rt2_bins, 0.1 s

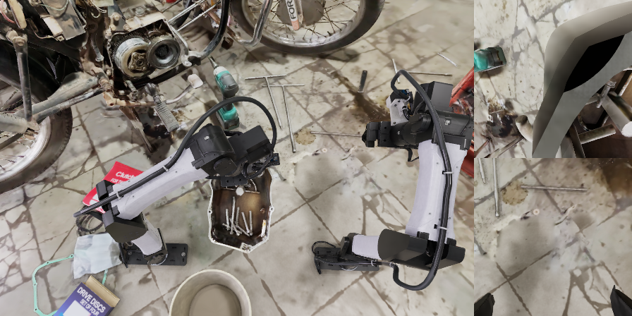R 274 -353 318, 49 0 -87, -1 -100 -1, 92. L 186 53 296, 42 -10 -90, -90 -15 -40, 5. Camera -160 38 960, 49 2 -87, 3 -100 0

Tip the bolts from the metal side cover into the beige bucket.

0 128 128 128 128 128 128 0 123 124 136 128 123 114 255
